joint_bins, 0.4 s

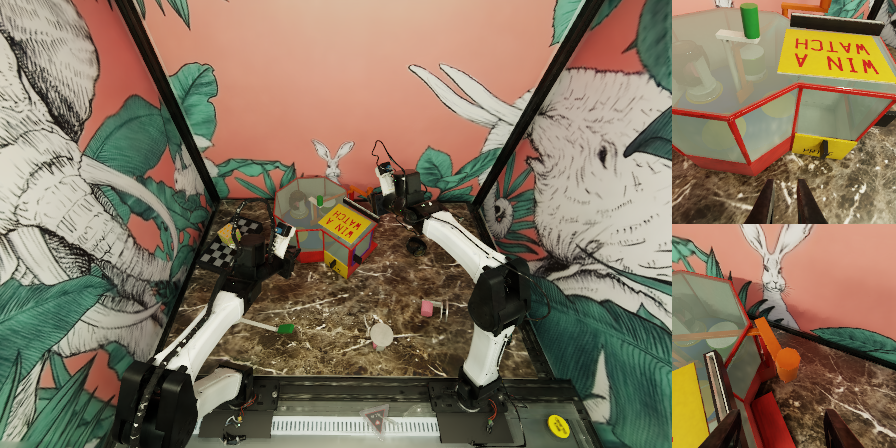R joints 23 109 99 -20 -1 0, 522 -78 256, 79 35 -50, 40 -92 0, 54. L joints -11 65 40 -4 20 7, 341 176 200, 74 -50 -45, -54 -84 5, 15. Camera -122 58 874, 65 0 -76, 1 -100 1

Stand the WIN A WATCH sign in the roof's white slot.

128 128 128 128 128 128 151 116 171 188 100 105 112 12
